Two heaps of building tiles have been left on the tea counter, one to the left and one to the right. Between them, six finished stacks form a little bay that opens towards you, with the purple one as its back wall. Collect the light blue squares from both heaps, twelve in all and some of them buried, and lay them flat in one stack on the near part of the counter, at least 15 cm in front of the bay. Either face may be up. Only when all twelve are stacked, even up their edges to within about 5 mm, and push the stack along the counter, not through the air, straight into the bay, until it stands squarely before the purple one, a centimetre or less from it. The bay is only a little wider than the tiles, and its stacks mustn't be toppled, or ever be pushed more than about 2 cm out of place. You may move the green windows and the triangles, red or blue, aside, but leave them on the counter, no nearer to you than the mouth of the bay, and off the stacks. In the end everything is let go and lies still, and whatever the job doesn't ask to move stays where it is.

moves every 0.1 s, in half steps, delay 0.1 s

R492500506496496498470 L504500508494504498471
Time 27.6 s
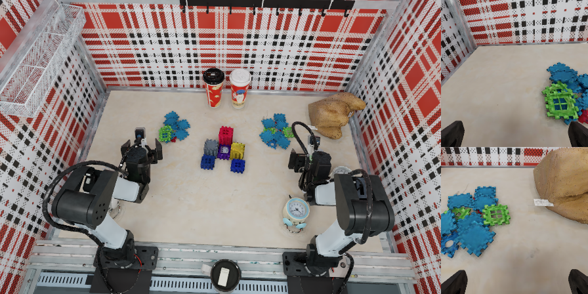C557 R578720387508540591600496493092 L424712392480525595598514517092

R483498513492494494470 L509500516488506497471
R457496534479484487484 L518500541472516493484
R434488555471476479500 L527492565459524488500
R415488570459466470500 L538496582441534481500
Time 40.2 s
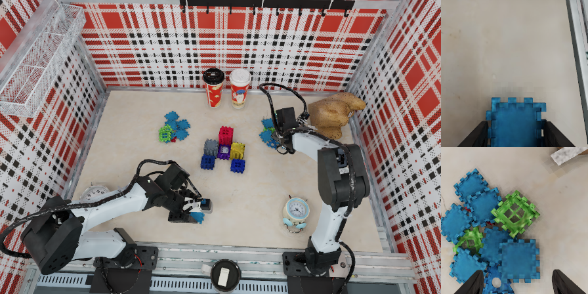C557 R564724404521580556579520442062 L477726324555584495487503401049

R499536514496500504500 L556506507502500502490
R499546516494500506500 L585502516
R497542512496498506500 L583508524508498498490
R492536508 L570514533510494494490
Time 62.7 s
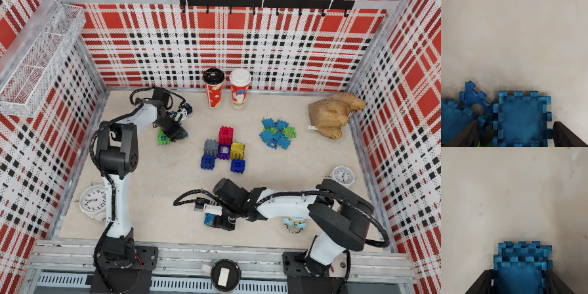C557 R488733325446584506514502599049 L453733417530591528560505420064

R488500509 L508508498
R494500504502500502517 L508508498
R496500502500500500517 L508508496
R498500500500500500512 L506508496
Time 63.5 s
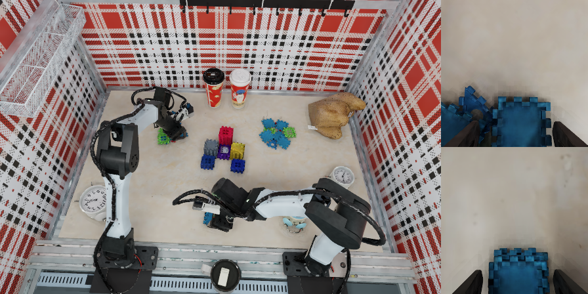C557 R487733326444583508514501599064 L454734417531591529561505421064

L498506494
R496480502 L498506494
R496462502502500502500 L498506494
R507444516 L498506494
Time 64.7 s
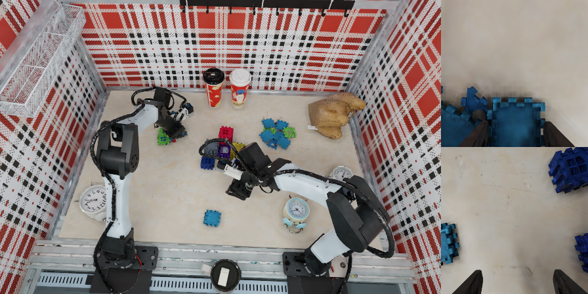C557 R507720353449583521543503590064 L454734418531590530561506421048

R596456624488580507500 L502486492
R602468628486584505500 L502462496
R604482629482586503500 L502438498500498500490
R608494627482586503500 L502382504508494498490
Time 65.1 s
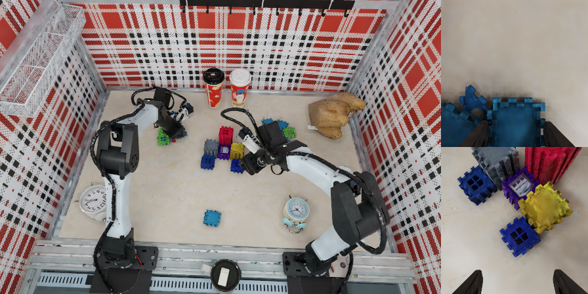C557 R522714375458582538575508565064 L454733416530591528561504421048

R610496627484586503500 L505330516518488495490
R612504625484582503500 L498322508528464491490
R612510627486580503500 L492328500537444486490
R612518625486578503500 L487372485537434484490
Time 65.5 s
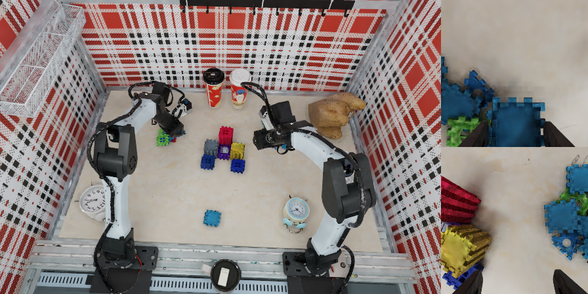C557 R540714400477585548596514523064 L453721411527592529570502428048

R612524619486576503500 L486414493535432484490
R601528602488564501500 L491456518529444487490
R590530586488554501500 L494478534524456491490
R575536565490538500500 L500464548526472491490
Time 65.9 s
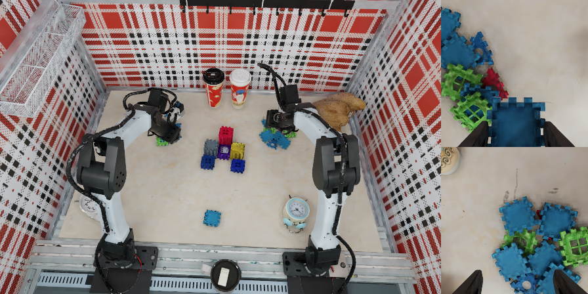C557 R554719420492587549598516489064 L450721402519592535586502450048

R567540557492528500500 L504450552528482493490
R556538540492518498500 L508444550528490493490
R545530532494512498500 L508444546526494495490
R531514515496508498500 L508446544526496495490
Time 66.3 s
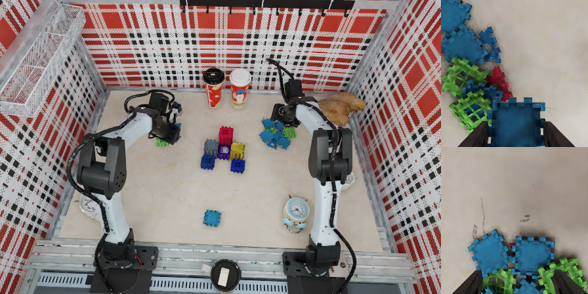C557 R561725428496588548596516478064 L449722403517591538589502455048

R520502505498504498500 L508446542526498495490
R514496499 L508448538524498495490
R514496499 L507452530520500495490
R514496499 L505460522514500497490
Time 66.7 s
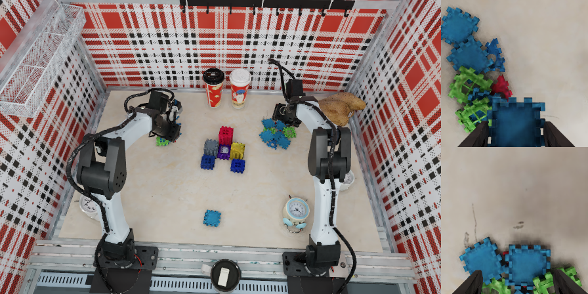C557 R563726430497588547596516477064 L450719407518588544590504457048

R514496499 L505470514510500498490
R514496499 L502482510
R510496502 L500492504
R506498500
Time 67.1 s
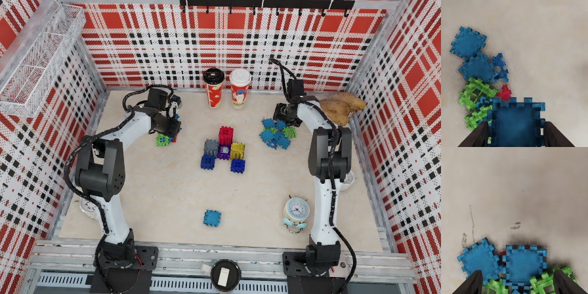C557 R564726429498588547596515476064 L450715409519586548590505457048

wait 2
L500504496
L500504496
L500504496
L500504496
L500504498
L500504498
L500502498
R492504502500496498500 L501490488502504500490
R488506505500490496500 L505478480504510498490
R472508511504474492500 L512476461506518498490
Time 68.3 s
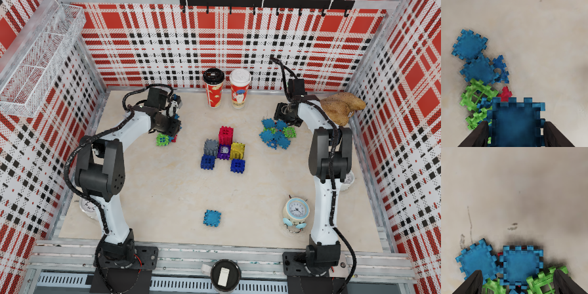C557 R565726430498588547596515476064 L450713409519585549590505457048

R457510518505460488500 L518484445504528498490
R433512527509442484500 L525506425500538498490
R416510536513428481500 L532520416498546498490
R418514536515430483500 L540530402496556498490
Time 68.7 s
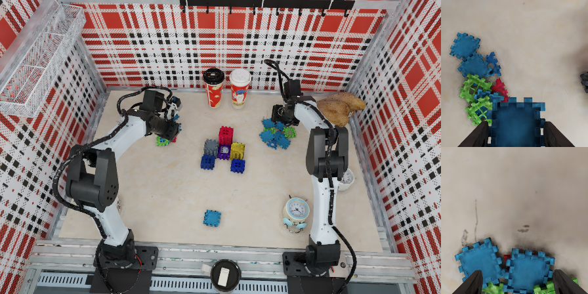C557 R560728431496588547599508492064 L452710401525584549585505448048

R427518531513436485500 L547528394496564496490
R453520524512456491500 L549528386498568496490
R471522517510472498500 L551528380498570494490
R483518513508482502500 L548530376496570494490
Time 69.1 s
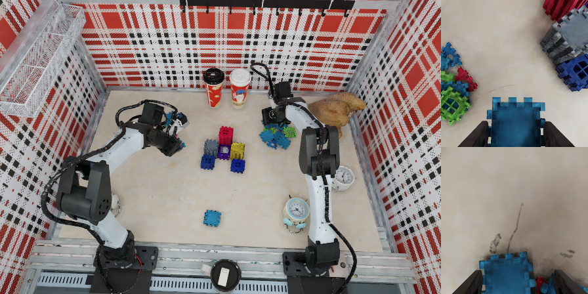C557 R551733435490587548598500520064 L458713383539584538565504424048

R484518509506488504500 L546532374494570494490
R486520503502492504500 L546532370492568496490
R488520499500494504500 L544532366492568496490
R490516496500494502500 L542530364490566494490
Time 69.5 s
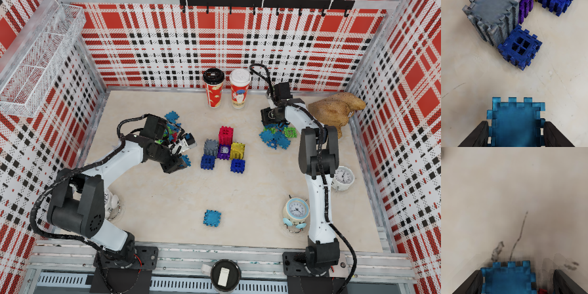C557 R551733436489586550597499523064 L463715368548584525542504409048

R490514496500494504500 L538528364490564494490
R490512496500494504500 L534528366490558494490
R490512496500494504500 L534526368492556494490
R492510496 L529526381492548494490
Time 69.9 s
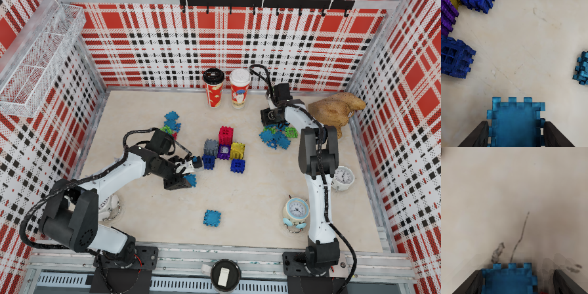C557 R550734437488585551597500523064 L470718350554584510513503401048

R494510494 L525526391490540494490
R496508494 L520528403490530496490
R498504496 L518530411490522496490
L515528425492516496490
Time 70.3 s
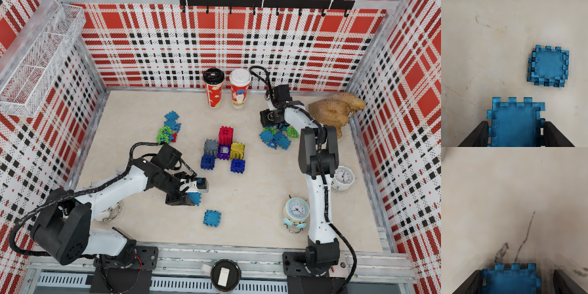C557 R550735436486585550597501525064 L474720336556583498493502400048

L515526437492510496490
R498500498498500500472 L512522451492504498490
R500500498498500500472 L510520457492502498490
R500500498498502500485 L503518474492500500490
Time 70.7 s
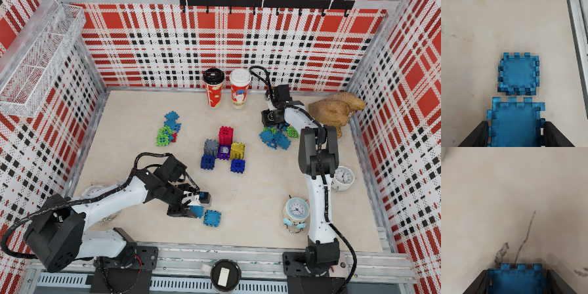C557 R550735436486585550597501525049 L477722326557582493486502401048

R500500500498502500488 L499518484494498500490
R500500500498502500488 L496516490494498502490
R500500500498500500488 L493518488494500502490
R500488500 L493516488494500502490
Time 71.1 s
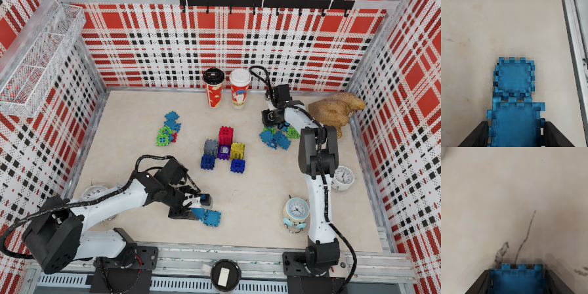C557 R550735436486586550597501525049 L477722325558582494487501401048

R498480500 L493516488494500502490
R500462504502502500490 L495514488
R498444508 L498508492
R499372512514504501490 L500506494
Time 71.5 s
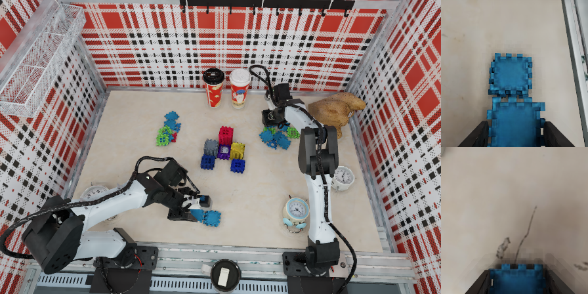C557 R550734435486587547597501526049 L477724324557582493487500401048

R499306514522508501490 L500504496
R501314480522514501490
R505334444522522501490
R512392407516526501490
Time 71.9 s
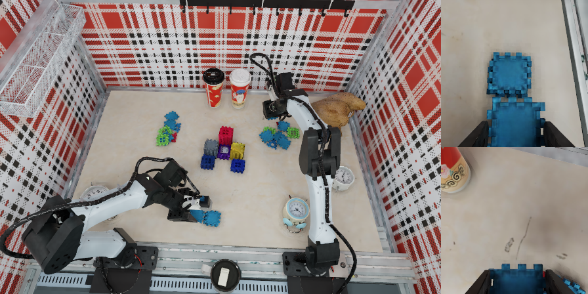C557 R549719434486586550597502523049 L476724324557582493487500401048

R514440403516530499490
R516470415516532499490
R517476425518532499490
R516482453518528499490
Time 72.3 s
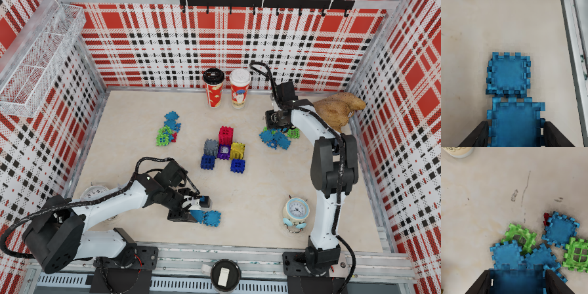C557 R550717412494588548599501512049 L476724324557582492487499401048

R515492475516522497490
R512484503518516499490
R511478512516512499490
R509464518518510499490
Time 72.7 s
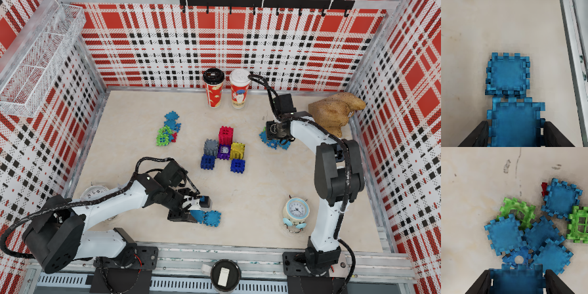C557 R551720406497588547600500506049 L477724324557582492487499401048

R507462518518508499490
R507464516516506497490
R507464514516506497490
R506466510514504499490
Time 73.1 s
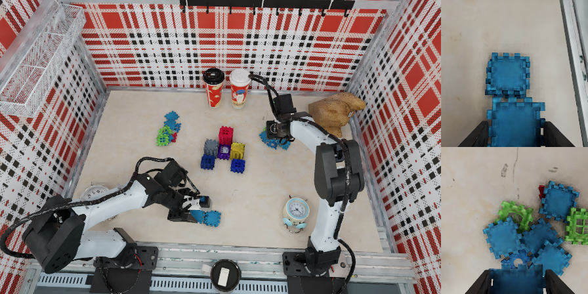C557 R551719408499587550600500503049 L477724324557582492487499401048

R504472508510504500490
R502482506506502500490
R502496502
hold
